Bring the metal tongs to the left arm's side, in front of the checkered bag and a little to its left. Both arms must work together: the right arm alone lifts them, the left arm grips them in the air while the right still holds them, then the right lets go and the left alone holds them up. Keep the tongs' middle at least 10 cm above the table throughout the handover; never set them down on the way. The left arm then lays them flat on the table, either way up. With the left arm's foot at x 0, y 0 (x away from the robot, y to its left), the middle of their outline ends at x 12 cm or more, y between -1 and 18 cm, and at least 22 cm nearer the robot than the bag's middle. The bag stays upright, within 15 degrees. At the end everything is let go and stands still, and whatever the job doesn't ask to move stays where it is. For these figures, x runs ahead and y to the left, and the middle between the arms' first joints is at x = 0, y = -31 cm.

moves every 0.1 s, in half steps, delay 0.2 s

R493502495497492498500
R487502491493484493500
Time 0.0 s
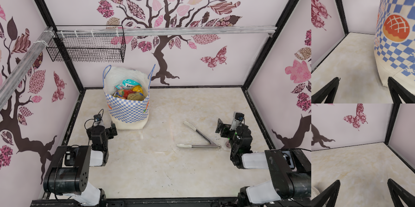C550 R589693382509525597599506489094 L424700381477536590597500525094

R477504484489470488494
R469504478485460483494
R461512475482452480492
R453520472478448480495
R452522471476446478492
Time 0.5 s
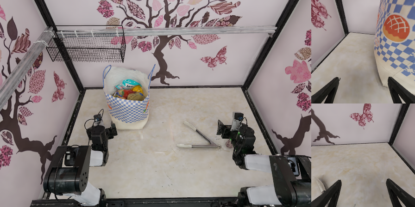C550 R587693380499528596600501501088 L424700381477536590597500525094

R451516473478444480494
R453508477480444479492
R451508476480444479495
R452512471480444479492
R453512470479444481494
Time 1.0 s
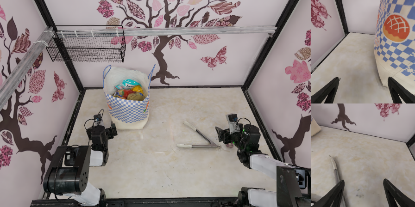C550 R580697375475542587595492531076 L424700381477536590597500525094

R455512466479444481492
R455510466481444482495
R456514465479444481492
R457522460477444481494
R458524459475444483492
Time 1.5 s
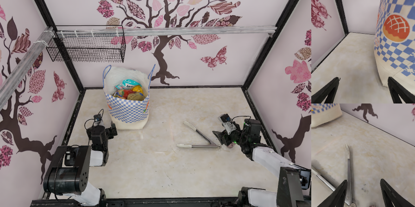C550 R573698371457555571579485559064 L424700381477536590597500525094

R458522456475444483494
R456520455475444483492
R454520454477444484495
R455520452477444484493
R458522451474446485495
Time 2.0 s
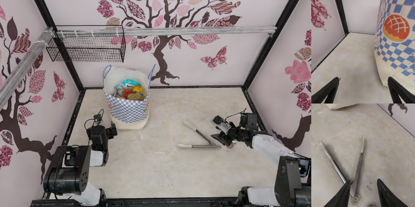C550 R568701367447569549556485582052 L424700381477536590597500525094

R459520454474446485500
R463518455474448485500
R474514460479460488500
R481514460481466489500
R485514465482470490500
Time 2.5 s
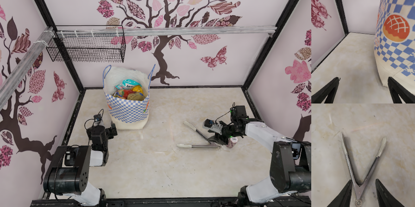C550 R561704363443579523526491596046 L424700381477536590597500525094

R483514469482472490500
R485512473482474490500
R488512472484474489500
R488512475484474489500
R491512474484478491500
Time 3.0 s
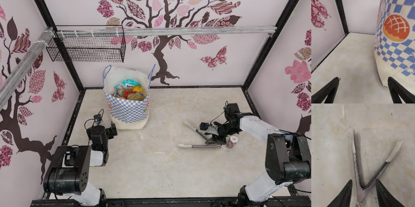C550 R559707360446584509510495599046 L424700381477536590597500525094

R493508475485484494500
R497504476488490496500
R498500479490494498500
R497500481491496499500
R495498482490496500500
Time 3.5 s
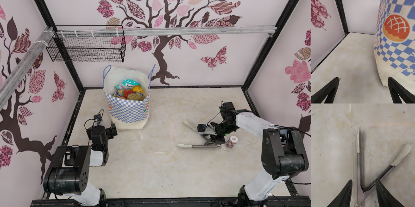C550 R558709359449586502500498600046 L424700381477536590597500525094

R495498482490496500500
R496498485491496499500
R496500488493498500500
R499500492
R501502496
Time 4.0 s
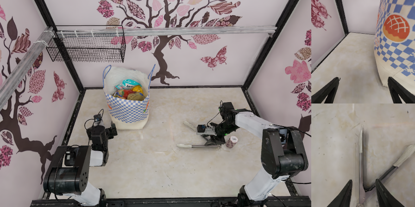C550 R557708358450586499498501600046 L424700381477536590597500525094

hold
hold
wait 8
R492514501
R486532500
R478544500
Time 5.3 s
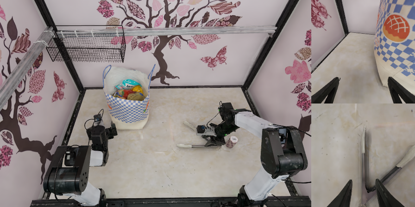C550 R557709357450586497498503600046 L424700381477536590597500525094

R474552492
R476546493
R483532496
R488528496
R489526495
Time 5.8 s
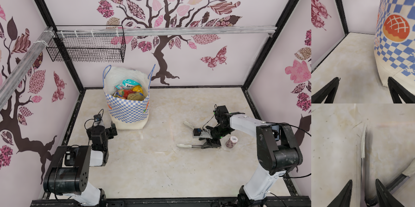C550 R554715357450586496496502600046 L424700381477536590597500525094

R489528492
R488526489
R492520490
R494520488
R494522488
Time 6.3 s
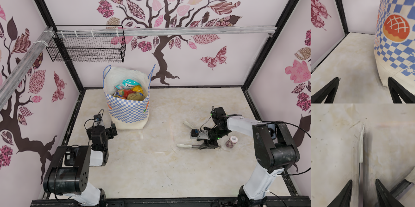C550 R552719358449586498497501600046 L424700381477536590597500525094

R495522487
R496520488
R499514487
R499512487
R500512486
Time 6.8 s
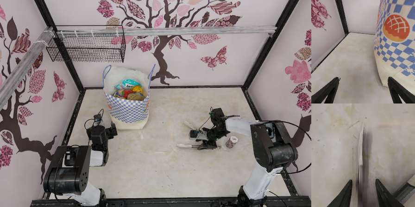C550 R551720358449586498497501600046 L424700381477536590597500525094

R500512486
R499508487
R499504494
hold
hold
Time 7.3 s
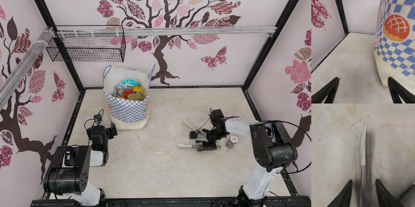C550 R550721357449586497498502600046 L424700381477536590597500525094

hold
R503502500500502500460
R503502500500502500460
R503500500501500498474
R502500501503500500492
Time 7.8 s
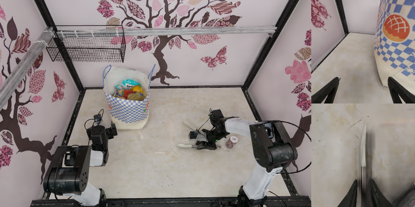C550 R550722356449586497499503600017 L424700381477536590597500525094

R502500501503500500492
R502500501503500500492
R502482501500504503492 L503496485497502491493
R500466500498510506492 L505492472494504484493
R497450500493522514492 L518482454491508472490
R493434500490532525492 L527476441487510462493
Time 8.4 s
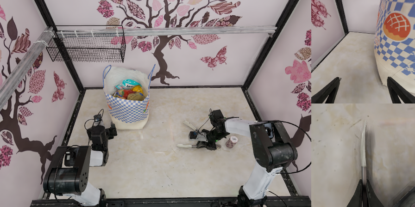C550 R550722356449586497499503600008 L424700380478538590597499524089

R488422504489538534492 L543484438480512455490
R483418503487542540492 L553500434475514451493
R477416501486540541492 L561512437469514449490
R473416501486540544492 L567508442468514448493
R469412503490540546492 L573496451471514448490
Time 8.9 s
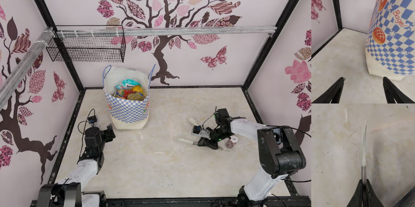C550 R550714356440580502518511598008 L430691371492543590596479518073

R468410507491540548492 L577482456476514447493
R466406510493538549492 L577480459478514448490
R464404514495536550492 L577478459478512448493
R461402514495536553492 L580474463478512448490
R459400513497534554492 L580468466481512447493
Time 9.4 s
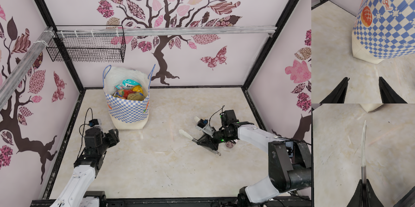C550 R546703353426567511538527588008 L442690362515555582587453516057

R455398515498532555492 L581466468482512449493
R454394517500530556492 L579464470482512449500
R448390515502526557492 L582458474482512449500
R446386514503526558492 L581454478485510448500
R444380514505524559492 L583452479485510448500
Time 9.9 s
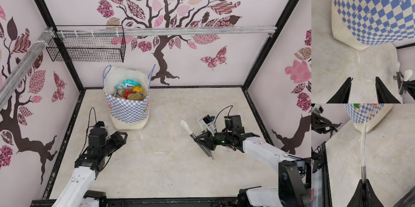C550 R540693353416548526549546574008 L457688356538557573571432517046

R445376516505522559492 L581452481486510446500
R446372518507522561492 L581446486489510446500
R447370519507524561492 L581442488489510446500
R445370516508522562492 L582446491489510446500
R445368516507522563492 L582450491488510448500
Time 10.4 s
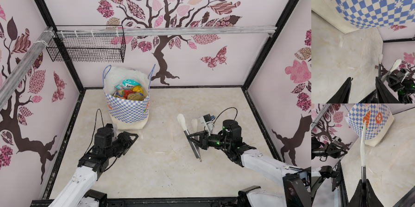C550 R529682351410526534542567561008 L472684351559552562550416522046

R446370514504518564492 L583452492489510446500
R450378512503516563492 L578456493488510448500
R469394513506514551492 L557464496491506460500
R476400510507512546492 L547462499494504464500
R479402510509510543492 L542460500497504466500
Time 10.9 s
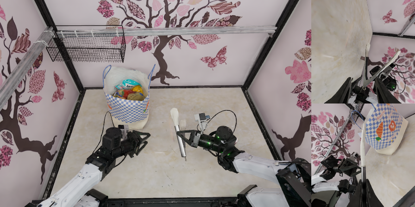C550 R516670350408504540526582552008 L487679348576538553526408529046

R477408506509508540492 L543468498497506469500
R479412505510506538492 L536472498497506473500
R487410508513508534492 L528472498500504478500
R490410510516506533492 L523472499501504481500
R490410508515506530492 L521478498503504482500
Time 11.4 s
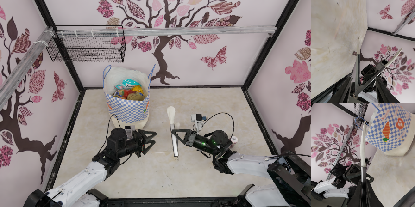C550 R511666350410494542515589544008 L494676348582529549512407534046

R488414506515504530492 L520482499501504484500
R488416504515504527492 L521484498500504486500
R488418504515504527492 L521480498501504484500
R492420504516504526492 L517480497502504487500
R497424505517504524492 L511482498502502490500
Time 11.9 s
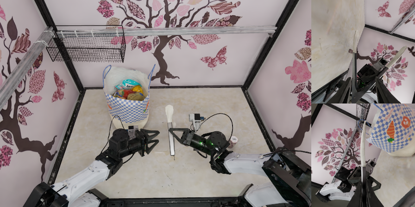C550 R508663350411488544508591541008 L498675348585523548505407536046

R503428507520504521492 L507484497503502492500
R503428507521504519492 L504488498503502495500
R502430504519504518492 L504490498
R502430504519504518492 L504492498
R503438502519504515492 L502494497
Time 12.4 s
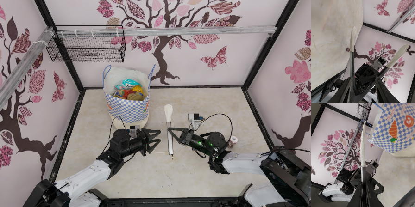C550 R507662350411486544505591540008 L499673348586520547502407536046

R504456498514502512492 L502496497
R504472498510500507492
R502486497505500503492
R501492498
hold
